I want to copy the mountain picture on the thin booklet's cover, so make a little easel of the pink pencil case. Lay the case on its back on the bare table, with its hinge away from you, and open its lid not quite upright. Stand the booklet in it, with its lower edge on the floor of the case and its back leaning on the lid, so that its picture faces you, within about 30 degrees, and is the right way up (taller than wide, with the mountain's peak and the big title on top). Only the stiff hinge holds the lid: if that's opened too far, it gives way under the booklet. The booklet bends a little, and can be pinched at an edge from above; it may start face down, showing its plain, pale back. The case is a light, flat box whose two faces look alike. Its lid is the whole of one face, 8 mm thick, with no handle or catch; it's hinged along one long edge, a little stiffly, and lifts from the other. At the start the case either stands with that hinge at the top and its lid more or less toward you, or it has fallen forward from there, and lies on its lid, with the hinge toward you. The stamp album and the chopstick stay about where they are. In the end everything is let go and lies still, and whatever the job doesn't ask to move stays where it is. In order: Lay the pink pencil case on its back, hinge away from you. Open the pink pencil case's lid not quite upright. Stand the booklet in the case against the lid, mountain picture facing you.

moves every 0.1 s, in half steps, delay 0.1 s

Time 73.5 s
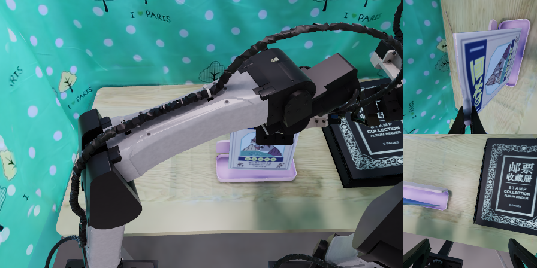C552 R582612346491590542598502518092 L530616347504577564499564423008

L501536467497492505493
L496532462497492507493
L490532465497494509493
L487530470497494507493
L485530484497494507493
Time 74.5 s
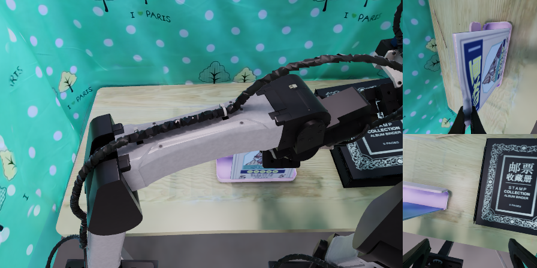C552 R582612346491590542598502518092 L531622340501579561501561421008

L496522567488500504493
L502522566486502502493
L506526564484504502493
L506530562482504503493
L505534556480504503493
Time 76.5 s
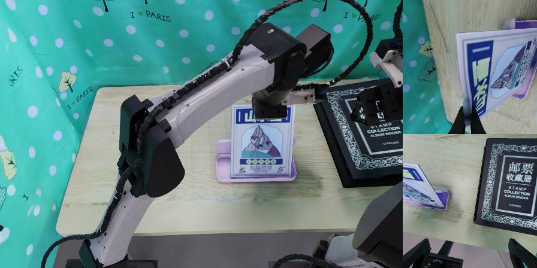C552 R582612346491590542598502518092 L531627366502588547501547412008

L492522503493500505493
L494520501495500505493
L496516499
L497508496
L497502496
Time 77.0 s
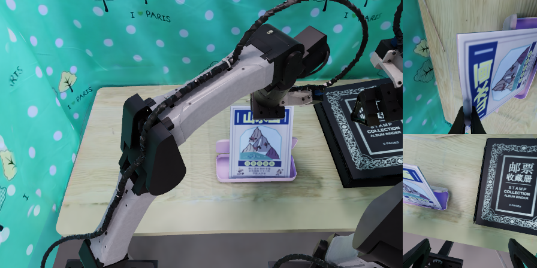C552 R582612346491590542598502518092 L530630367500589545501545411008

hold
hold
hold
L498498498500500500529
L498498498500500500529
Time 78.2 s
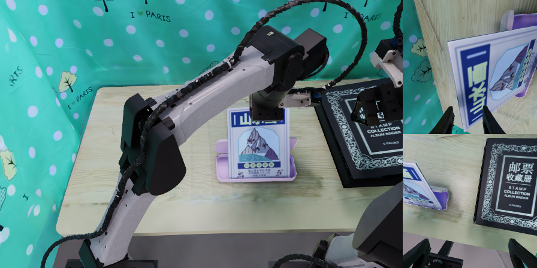C552 R582612346491590542598502518092 L530630366499590544500544410036

L462418476526498496500
L434426478523498494500
L421442488521498493500
L427462499519498493500
L428472507517498493500
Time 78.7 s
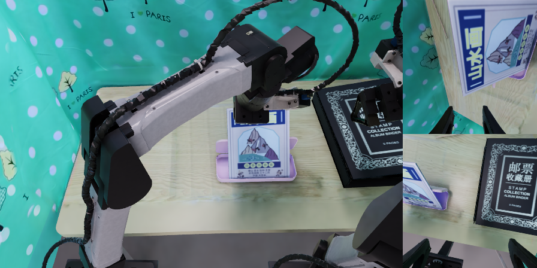C552 R582612346491590542598502518092 L518622360498586551498551414036

L427476513517500493500
L427476510515500494500
L424472508517502493500
L428470505517502491500
L432476505515502494500
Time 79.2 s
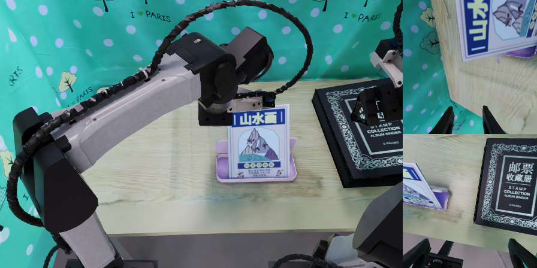C552 R582612346491590542598502518092 L501620359497583555500555416036

L457478507513502494500
L469482507511504494500
L475488506509504494500
L470490503507504495500
L474486504509502493500
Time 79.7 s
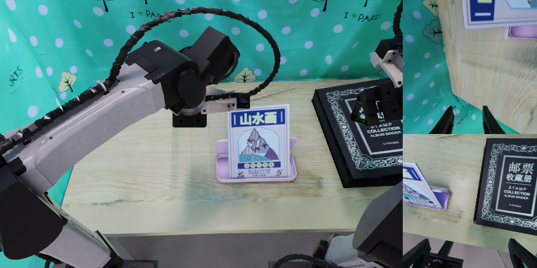C552 R582612346491590542598502518092 L490619359497581558499558419036

L480484503509502493500
L486486504509502493500
L489488506507502495500
L489488506507502495500
L489488506507502493500
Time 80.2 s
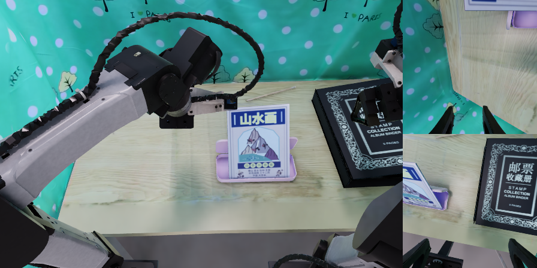C552 R582612346491590542598502518092 L484618359497580560499560420036

L488488504507502493500
L495488505507502493500
L503488506507502495500
L507490507505502495500
L507492505505500495500
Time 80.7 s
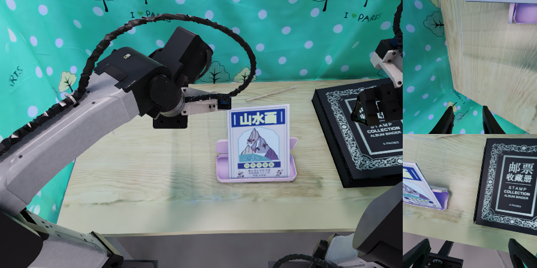C552 R582612346491590542598502518092 L482618358498580560499560420036

L507492505505500495500
L507492505505500495500
L507492505505500495500
L505494503
L502496502
hold
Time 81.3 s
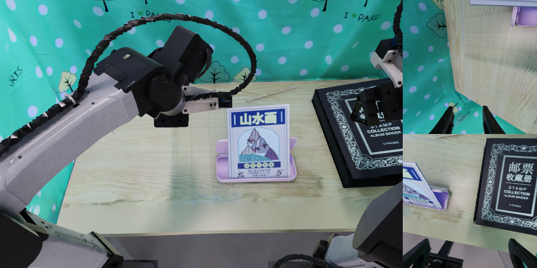C552 R582612346491590542598502518092 L482617359499578562500562422036

hold
hold
hold
hold
hold
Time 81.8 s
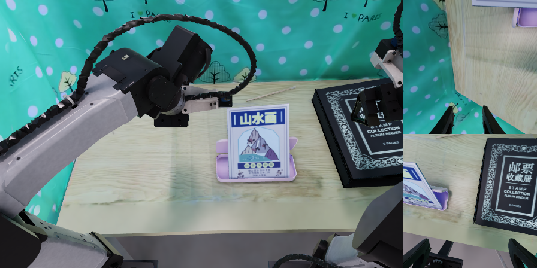C552 R582612346491590542598502518092 L483617359500578563501563422036

hold
hold
hold
hold
hold
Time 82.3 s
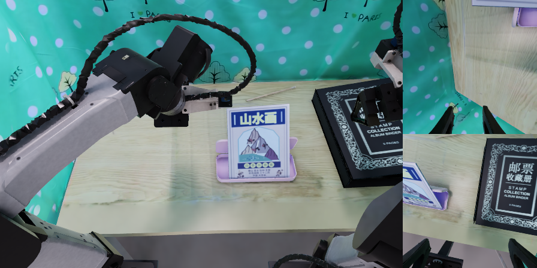C552 R582612346491590542598502518092 L483617359500578563500563422036

hold
hold
hold
hold
hold
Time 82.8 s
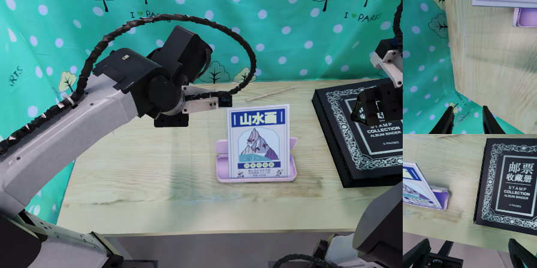C552 R582612346491590542598502518093 L483617359500578563501563422036

done
